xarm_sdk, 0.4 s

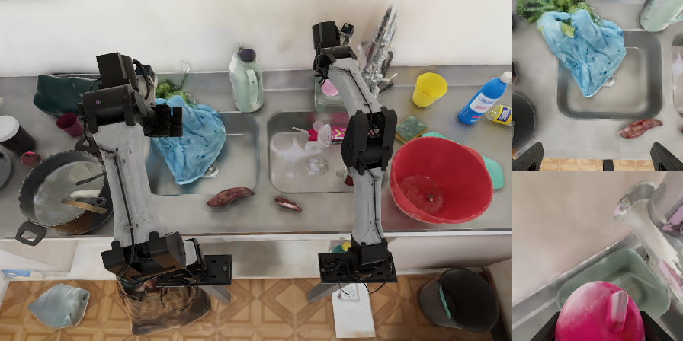R 596 -216 326, 63 -41 -66, -54 -84 0, 64. L 280 278 457, 50 1 -87, 0 -100 -1, 95. Camera -152 44 1037, 47 1 -89, -2 -100 -2
right.set_servo_cartesian([596.1, -216.2, 326.1, 179.7, -48.4, -32.4])
right.set_gripper_position(578)
left.set_servo_cartesian([279.8, 277.6, 457.0, -179.3, -29.8, -0.1])
left.set_gripper_position(850)

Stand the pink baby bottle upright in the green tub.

right.set_servo_cartesian([603.1, -225.6, 286.8, 179.2, -47.6, -34.5])
right.set_gripper_position(517)
